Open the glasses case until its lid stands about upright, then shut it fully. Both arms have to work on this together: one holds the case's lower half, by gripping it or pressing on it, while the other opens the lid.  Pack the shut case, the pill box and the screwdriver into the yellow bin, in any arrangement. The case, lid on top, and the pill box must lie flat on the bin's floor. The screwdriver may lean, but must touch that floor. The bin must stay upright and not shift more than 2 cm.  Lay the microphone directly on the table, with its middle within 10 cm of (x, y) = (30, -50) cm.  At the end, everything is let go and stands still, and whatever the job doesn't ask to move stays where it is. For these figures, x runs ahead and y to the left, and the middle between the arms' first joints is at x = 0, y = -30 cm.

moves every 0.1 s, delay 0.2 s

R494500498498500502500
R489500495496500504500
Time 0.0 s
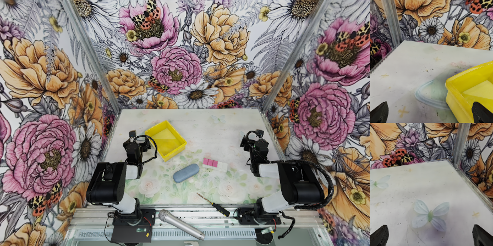C550 R603696385523528593597498476093 L430695384481525595598498520093

R473499488491502510500
R461495483488504515500
R448495477482508521500
R443501470475511524500
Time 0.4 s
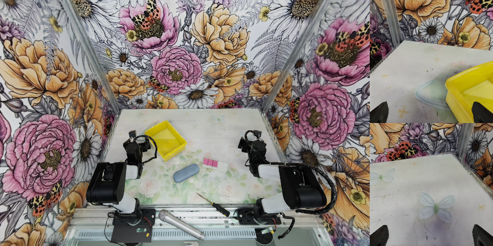C550 R597697382520535592598501479093 L430695384481525595598498520093

R441511462469515525500
R443519455464518525500
R447524451462522522500
R448527450461524520500
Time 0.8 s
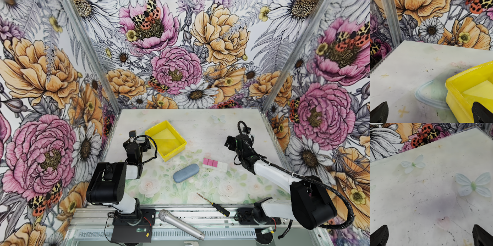C550 R572691377508554584595522477093 L430695384481525595598498520093

R448530449461525518500
R448530448462525517500
R445529449462525516500
R442527449461525515500
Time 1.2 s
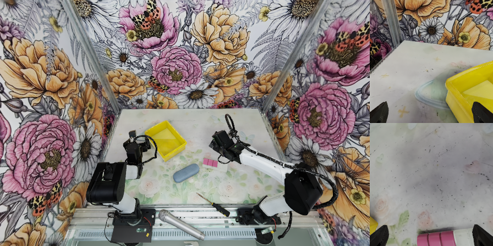C550 R549696367503580559584531455093 L430695384481525595598498520093

R439525449461525513500
R439524448461525511500
R446521451463523508500
R454518454465521505500
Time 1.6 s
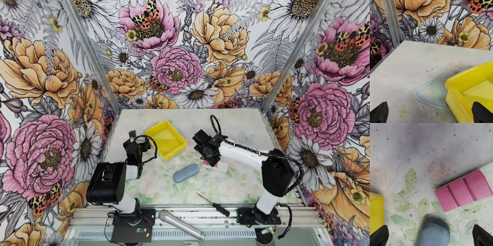C550 R526703357495595529568525430093 L430695384481525595598498520093

R470513462472517502500
R483508468478513500500
R497505475485508497500
R504502482489505496500
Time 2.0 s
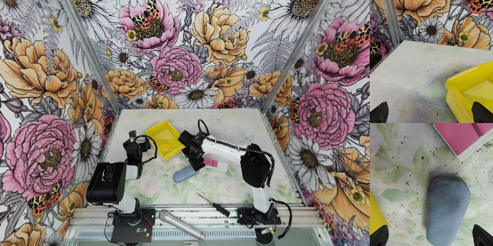C550 R509709348487599504552510415093 L430695384481525595598498520093

R506502486493503495500
R507503488494502495500
R508503489495501495500
R508503490495500495500
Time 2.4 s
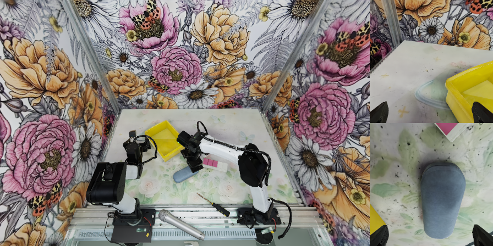C550 R507709345486599498548505412093 L430695384481525595598498520093

R507503491496500495500
R505502494497500496500
R503501496
R502500498
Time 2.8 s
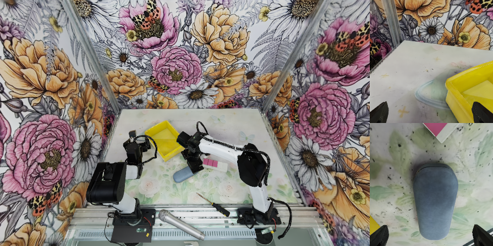C550 R508709344489599495547501412093 L430695384481525595598498520093

hold
hold
hold
hold
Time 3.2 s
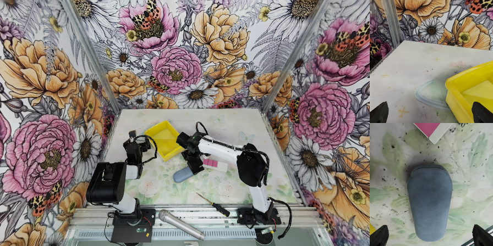C550 R509709343491599493547498412093 L430695384481525595598498520093

R499501501
R498502500
R496509499500500501494
R494516497500499501494
R493528497500499500491
R495537496500499500494
R496538498
R497533500
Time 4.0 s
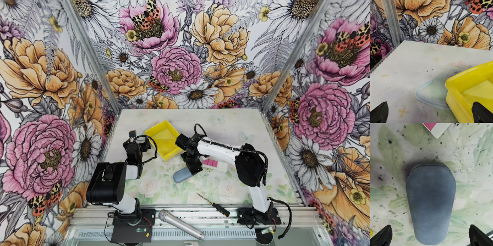C550 R507713342491599493548499412084 L430695384481525595598498520093

R496522503
R497514503
R498509502
R499507500
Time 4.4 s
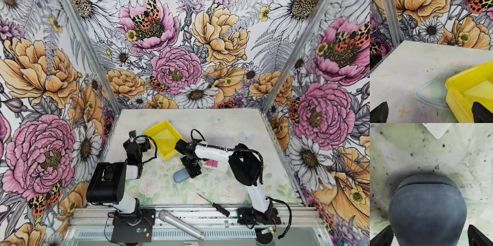C550 R507722341491599493548498413082 L430695384481525595598498520093

R501507499
R502507498
R503506498499500499494
R503505498499500499494
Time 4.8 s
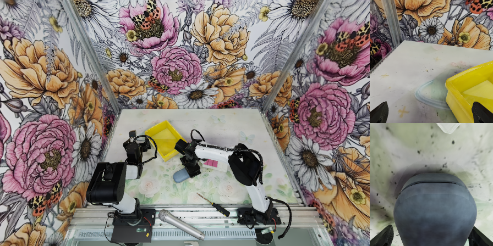C550 R506722342489599494548500412082 L430695384481525595598498520093

R502504498499500499488 L507494498500501500500
R501503499500500500488 L513488495501502500500
R501502499500500500488 L532482488503505500500
R501502499500500500488 L547478482505507500500
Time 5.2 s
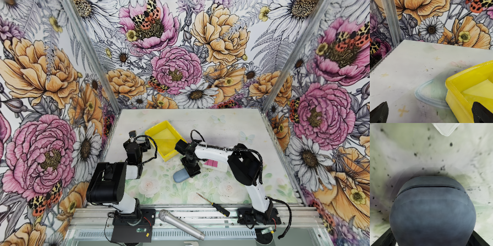C550 R506723342490599494548499412070 L431695384482526595598498519093

R500496500500500500488 L562487475505510499500
R500491500500500500488 L568496471504510499500
R504477501500500500494 L569501469504509499500
R507464503500499500494 L568497470506507499500
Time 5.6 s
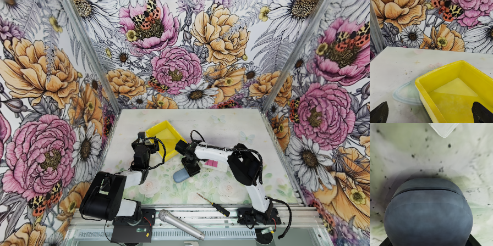C550 R506724341490599494548499412060 L446689380492521597600497509093

R520444509500496501494 L566491472509506498500
R530427515502493502504 L564491473510505497500
R549417521502489503500 L564492474510505497500
R563416524502486503500 L566487476511505495500
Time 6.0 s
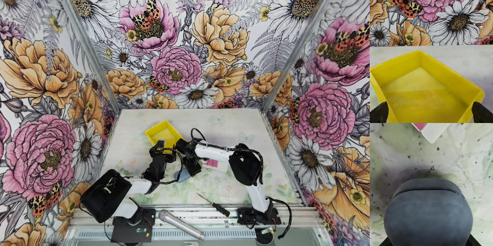C550 R508721341493599491549496413060 L473691369510519598600498491093

R573430523501483501500 L569482478512505493500
R576443521501481501500 L570485476510507495500
R573455523502479503500 L569499472507508501500
R571463522503477504500 L570506472506508504500
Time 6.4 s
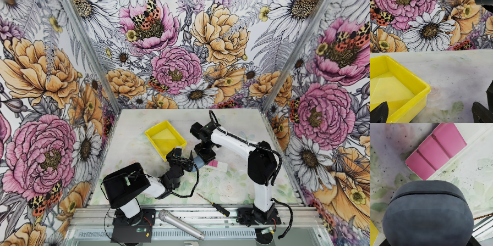C550 R528700350494599490556495417060 L501688359523508597597494478093

R570471521503476504500 L572507473507509505500
R569476520503476504500 L573507473507509505500
R568479520503476504500 L573506472508510505496
R568480520503476504500 L574503471508511504495
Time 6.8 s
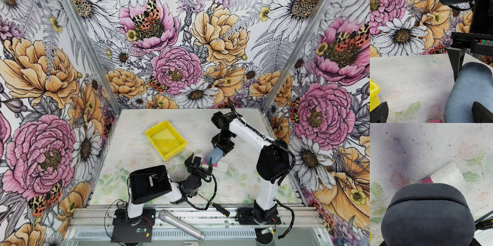C550 R549695358495599489566495425060 L524688350533501594594493467093

R560482518503477503500 L569500474508510502500
R554486516503479502500 L563499476507509501500
R539491510501482500500 L547500482506507502500
R528495506500485500500 L533501487505506502500
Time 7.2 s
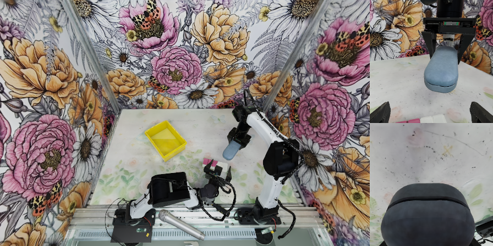C550 R571691366493599489576499436060 L548690340545496589589497455089

R515494502500489500500 L518502493503504503500
R508493500500492500500 L510502496503503503500
R504492499500495500500 L507501496502503502500
R504493499500497499500 L507502496502503502500
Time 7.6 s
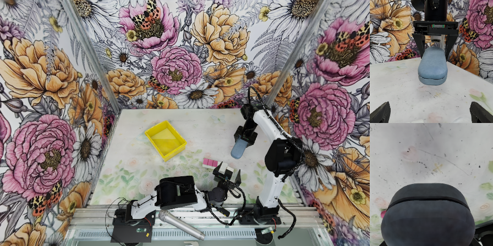C550 R581691369493599489584500446060 L560690336549492587587498451089

R504493499 L507502496502503502500
R504493500 L507502496502503502500
R503494500 L505501496501503502500
R503497499 L504500497
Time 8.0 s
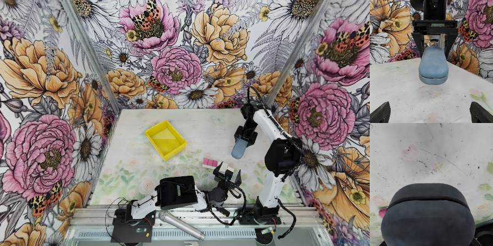C550 R581691369494599488586499448060 L560690336549492587587499451089

R503499499 L502499498
R502500499
hold
hold
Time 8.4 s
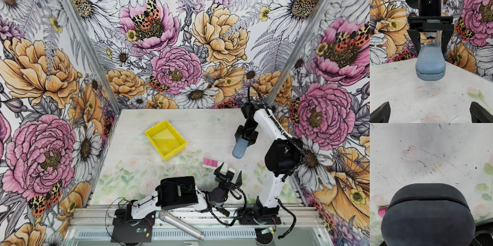C550 R582689369494599488586499450060 L562690335551492585586501449089

hold
R500500500501500501490 L501501503
L503501505501499499500
L509503515502499499495
L514506524503499498495
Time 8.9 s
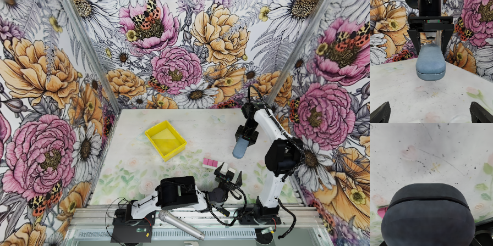C550 R582689369494599488586499449060 L562690335551491585586501448089

L518507535504499498500
L519505543505499498500
R499498501 L521501544506500497500
R499498501 L522500542506501497500
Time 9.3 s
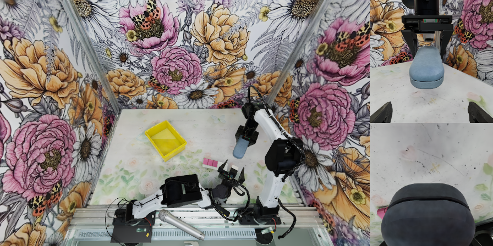C550 R582690369494599488586499449060 L568692342551488585586501449084

R499497500 L520501534505501498500
R499498500 L517503529504502500500
R500498500 L511505519503501501500
R500498500 L507506513
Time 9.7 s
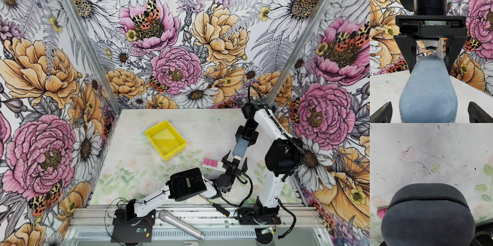C550 R582690369494599488586499450060 L574690355549480585586499450084

R500498500 L503507508
R500498500 L501507506
L500506506500500502491
L499506506500500502491
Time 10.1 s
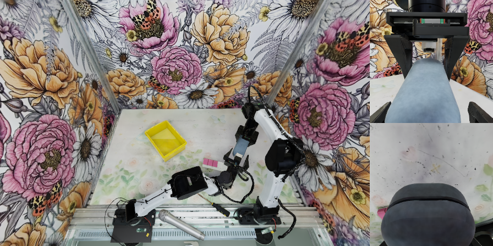C550 R582690369494599489586499450060 L577690357550479584586499449084

L499506505500500502482
L499504503500500501482
L500503501500500500482
L501501499500500500482
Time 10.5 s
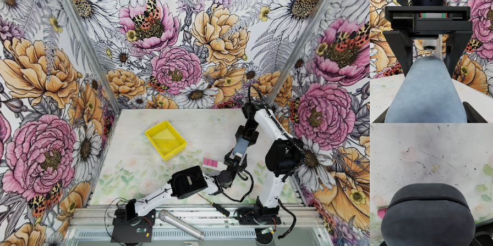C550 R582690369494599489586499449060 L577691359550479584586501449065

L501501499500500500482
L500501499500500500491
R498500499500500500523 L500501499500500500491
R498500499500500500523 L500501499500500500491
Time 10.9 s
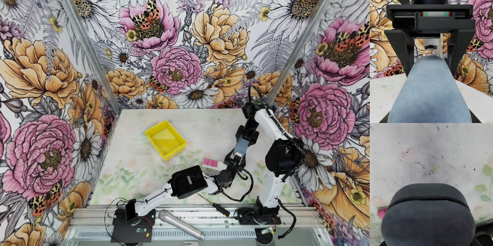C550 R583690369495599489586499449060 L577692359550479584586501449060

R499500499502500498516 L500500499499500500490
R500501499504501497500 L500493499
R501502499510501493500 L499488499498500498490
R499503501516501490500 L498487499
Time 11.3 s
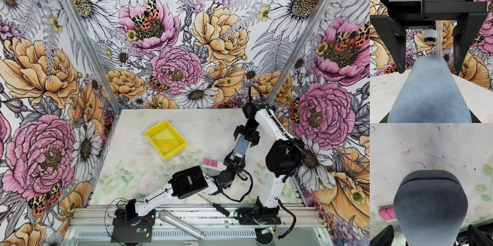C550 R582689369494599490586500449082 L577695359551481584586503449060

R500503504524501484500 L498486500497500499490
R501502509530501481500 L497483500497499498490
R504501514531502481500 L497480500497499497490
R505500519531504482500 L497474499497499496490
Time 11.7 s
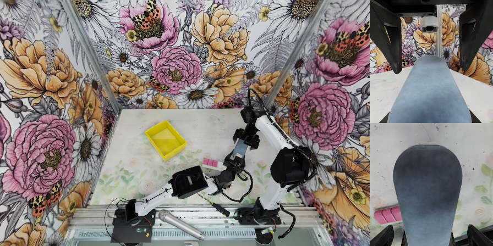C550 R581689364502600503587500451082 L577697359552485584586505449060

R507499522526505485500 L496470499498499495490
R506500522521505488500 L496470499498499495490
R506499521515505492500 L496472499498499494490
R506499518510504494500 L496474499499499495490
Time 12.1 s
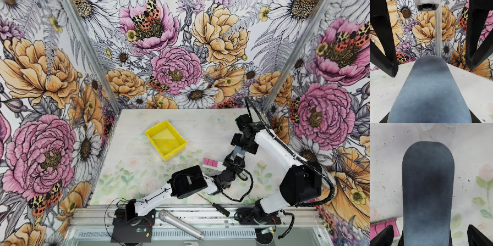C550 R580690363515595526588499452082 L577698360552489585585506448060

R505499514507503496500 L496476499499499495490
R504500511505503496500 L496475499500499494490
R504500510505503496500 L497475499500499494490
R503501508504502497500 L498481499501499495490
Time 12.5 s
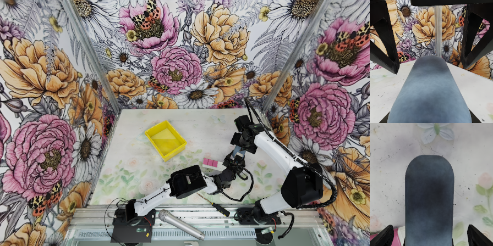C550 R581689365519593532587500451082 L577697359552491585585506448060

R502502505 L498492499
R501503502 L499501500
R500502501 L499504500
R499502500 L499504500
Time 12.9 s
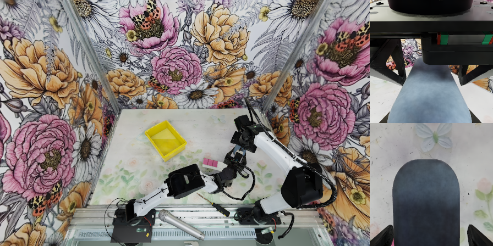C550 R582689367522591536586500449082 L577690359551488585586501449060

R499502499 L500503500
R499502499 L500503500
R500502499 L500503500
R500502499 L500504500
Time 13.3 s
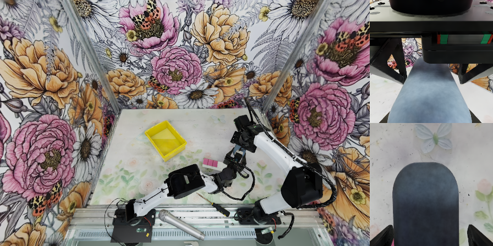C550 R582689368522591536586500449082 L576690359551487585586501449060

R499502499 L500504500
R500502499 L500505500
L501505500
L501505500
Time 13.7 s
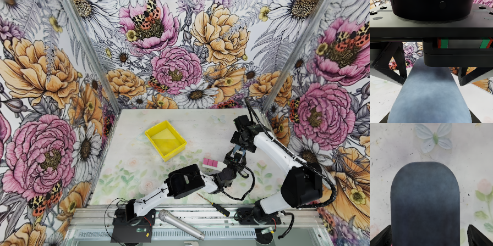C550 R582689368522591536586499449082 L576690359551487585586501449060

L501505500
R498495500 L501505500
R497489501 L501505500
R497485501 L501505500
R496480503 L500505500
R497484503 L500504500
R498489502 L500502500
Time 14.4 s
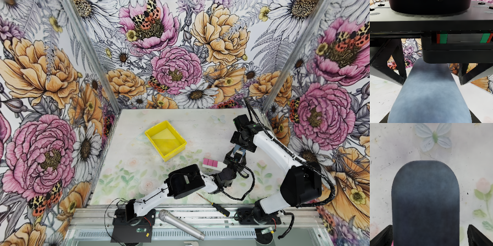C550 R582689367523591534586498449082 L576690359551487585586501449060

R499494501
R499494501
R498493502
R498493502
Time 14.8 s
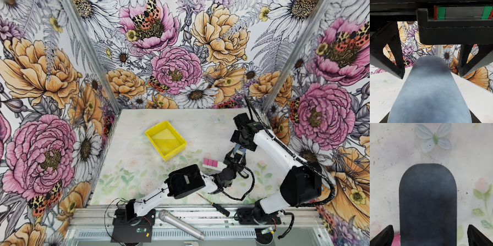C550 R582686368522591534586498449082 L576691359551487585586501449060

R498494503
R499496502
R500498501
hold
